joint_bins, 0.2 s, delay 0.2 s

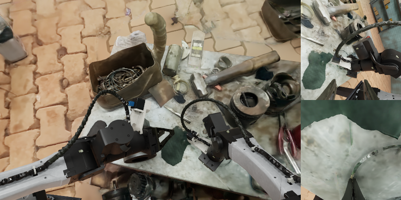R joints 19 90 47 -49 0 -32, 220 -236 15, -3 0 -100, 78 -62 -2, 3. L joints -56 81 53 4 2 -57, 241 -60 222, 47 -79 -39, -28 -56 78, 43. Camera 61 -34 776, 45 5 -89, 10 -99 0

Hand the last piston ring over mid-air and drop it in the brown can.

135 128 141 146 103 197 0 129 127 128 128 129 128 121
